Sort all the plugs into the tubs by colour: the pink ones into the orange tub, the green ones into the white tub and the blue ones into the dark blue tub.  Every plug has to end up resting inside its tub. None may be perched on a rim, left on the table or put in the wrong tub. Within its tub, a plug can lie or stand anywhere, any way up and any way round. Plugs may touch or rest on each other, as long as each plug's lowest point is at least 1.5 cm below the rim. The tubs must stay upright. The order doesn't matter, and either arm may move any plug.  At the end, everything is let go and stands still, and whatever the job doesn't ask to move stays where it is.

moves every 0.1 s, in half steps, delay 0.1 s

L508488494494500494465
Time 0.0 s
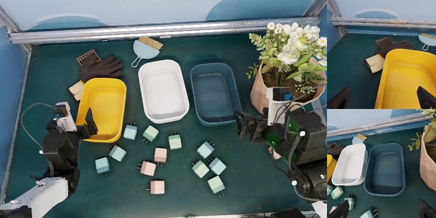C568 R559658310470555578595525518093 L425685321487531594599500514093

L517474487489498485465
L529458477481496473481
L541444474476494463500
R498500494496500498470 L544474466466490458500
R494500490494498496470 L542512454454488456500
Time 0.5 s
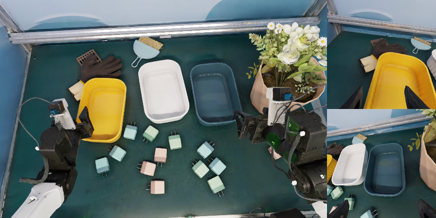C568 R559658310470556578595525518086 L430675319491536593598489514059

R489500475487496489484 L541540446446484455500
R484494465483494485500 L541540444446482455500
R482494457477494481500 L541522446452480456500
R486506451473494477500 L541510448456478456500
R489524447467496474500 L541506448458476458500
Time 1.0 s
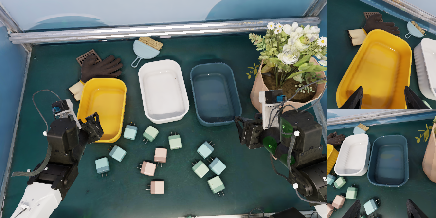C568 R555658304470564571595521522064 L440678312499561579591469526059

R493534446465496474500 L543506448456476458500
R495540444465498474500 L545508446456476460500
R495544444467498474500 L545512446454476460500
R495550444467496476500 L547514444452476462500
R495554446469496476500 L547512444450474464500
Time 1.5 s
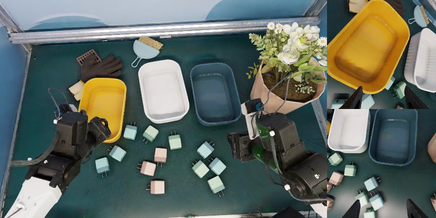C568 R551665294476581553596511526064 L449678305507578563577456546059

R495558448469496478500 L549508444450472464500
R491564447469496478500 L547506444450472466500
R493570446469496478500 L547506442450472468500
R493578444467494478500 L547506440447472469500
R495576442467494478500 L549504440447470471500
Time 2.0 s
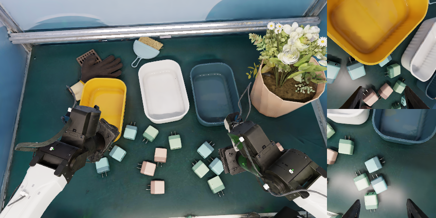C568 R546676284484592535595505531064 L458678297517589542560457568059

R495568442467494478500 L547504440445470473500
R491560439465492480500 L547502440445470475500
R491556437465492482500 L547502438445470475500
R493552438465492482500 L547502438443470477500
R493548440465492484500 L547500436443470479500
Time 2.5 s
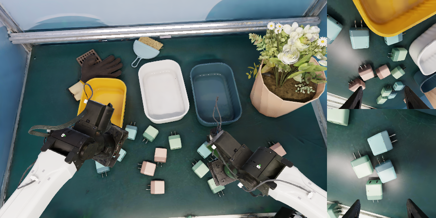C568 R543688275493599515593501538064 L468679290526595519541471587059

R499540448471494487500 L545516440443470481500
R502532458477496489500 L541526444449474485500
R506522468482498491500 L530528449456478490500
R509520474486500491500 L520532459466484492500
R511518479488502491500 L510534464472488497500
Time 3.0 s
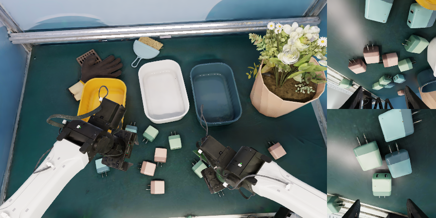C568 R540694269497600503591501542064 L476683284535594500526490596059

R513516481492502494500 L507536472478492497500
R511514483492500494500 L507530478484494499500
R511512485494500494500 L505526480486496499500
R509510488494500496500 L505522482488498499500
R509510488494500496500 L503522482488498499500
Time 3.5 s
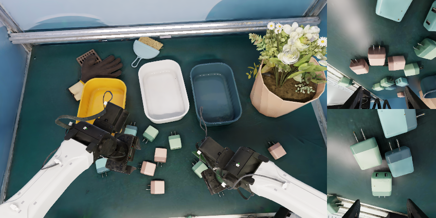C568 R541696268499600501591501541064 L477688282537593495521496598059

R509512488494500494500 L501524482488498501500
R509512488494500494500 L499522480488498501500
R511512488494500494500 L499518482490498502500
R511510488494500494500 L499512482490500502500
R511508488494500494500 L499508482490500502500
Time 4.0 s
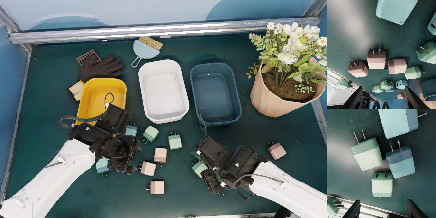C568 R540696268498600501591501541064 L478691282537593495521497598059

R511508488494500494500 L499506480490500502500
R511508488494500494500 L499506480490500502500
R511508488494500494500 L497506480490500502500
R511508488494500494500 L497506480488500501500
R511508488494500494500 L497506478488500501500
R511508488494500496500 L497506480488500501500
R506504490 L497506480488500501500
R504502494 L497506480488500501500
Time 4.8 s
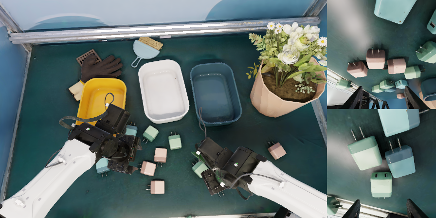C568 R541697268500600500591501541064 L478691282538592495521497598059

R502500496 L497506480490500502500
R502500496 L497506480490500502500
R502500496 L495506480490500504500
R502500496 L495506480490500504500
R502500496 L495506482490500504500
R502500496 L495506482490500504500
R502500496 L495506480490500504500
R504500498 L495504482490500504500
L495504482490500504500
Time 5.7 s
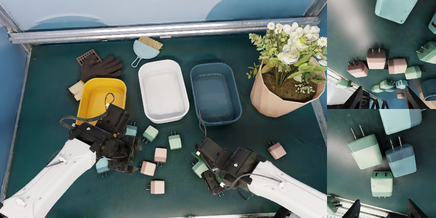C568 R541697267500600499591501542064 L478691282538592495521497598059

L495504482490500504500
L495504482492500502500
L495504482492500502500
L497504484492500502500
L497504484492500502500
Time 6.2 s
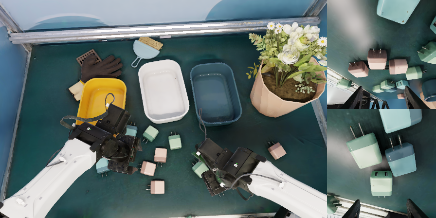C568 R541697267500600499591501542064 L478691282538592494521498598059

L495504484492500502500
L501514484494502506500
L507524484496502510500
L517544483497506518500
L523560487501508522500
L518556495503506520500
L510542502505502518500
L502528508505498512500
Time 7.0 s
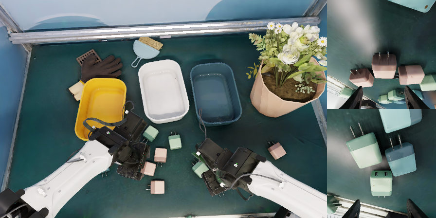C568 R541697267500600499591501542064 L483699278530595489528502596059

L498520508504496508500
R498522494 L498526504502496506500
R499544486 L498532498
R497562488502498500500 L500544496
R488568493 L502550496
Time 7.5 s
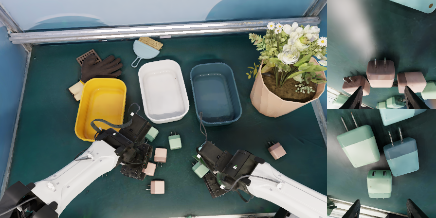C568 R543701264502600497591499542064 L484704278527596491527502596059

R482558507506500504500 L502546500
R479546513506502506500 L502538502
R477530517508502508500 L502524504
R479520513506502508500 L502516504
R484512509506502506462 L498512502502500502467
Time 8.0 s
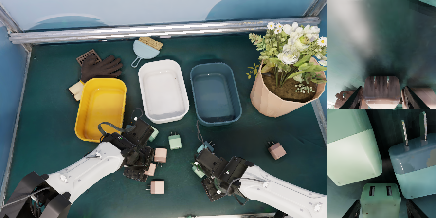C568 R543711263502600497590499543064 L485711278527596490527502596059

R488508507504502504462 L496510498502500504467
R492506506502502502480 L494510496500500504482
R492506506502500502484 L494510496500500504485
R492506506502500502484 L494508496500500504485
R492506506502500502484 L494510496500500504485
R492494506 L494498496
R492482506 L494486496
R494456504 L492460494
R492430506 L490434494
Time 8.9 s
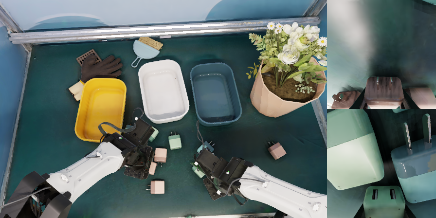C568 R543711263502600497590500543042 L485711278527596491527502596041

R492410506 L488410497
R496406502 L484400499
R504426496 L480420495
R510444492 L477442489496500506490
R510466492 L477468487496500506490
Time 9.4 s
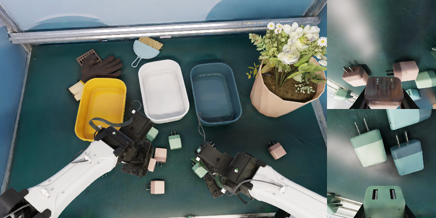C568 R541698265499600499590502543042 L485697279527596493527499596041

R506478494 L480478491
R500482500 L486482495
R496484502 L488482499
R494484504 L490482502
R492484506 L492482504
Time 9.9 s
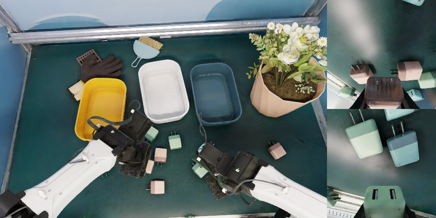C568 R543696263502600497590500543042 L484696278525596490527503596041

R492484506 L492482504
R492484506 L492482504
R492484506 L492482504
R492484506 L492482504
R494486506 L492484504
R496490502 L494488504
R498496500 L496494502
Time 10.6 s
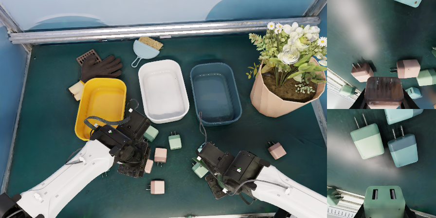C568 R542694264500600498590501543042 L483694278526596491527502596041

hold
hold
hold
hold
R494486510
R487476519502498502490
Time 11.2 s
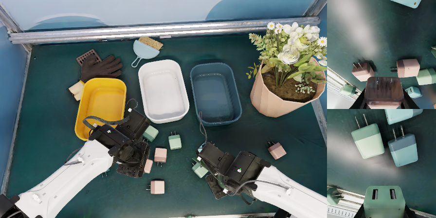C568 R542694264500600498590501543042 L483693278526596491527502596041

R478458537504496502490 L496492506500498502490
R474452545502494502490 L489482513500498504490
R478458545500494500490 L487478515
R478466551500492498490 L473472527500498510490
R475472555500488498490 L460468534499496516490
